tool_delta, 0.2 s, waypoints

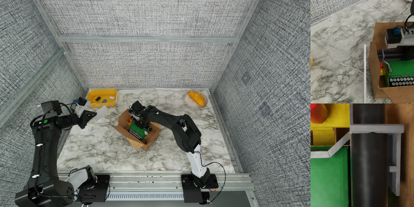R -91 794 466, -21 93 29, 60 -12 80, 25. L -327 585 402, 57 50 65, 75 0 -66, 2. Camera 873, 0 78 63, 100 0 0

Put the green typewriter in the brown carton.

R498499503500498500487 L500500500500500500498
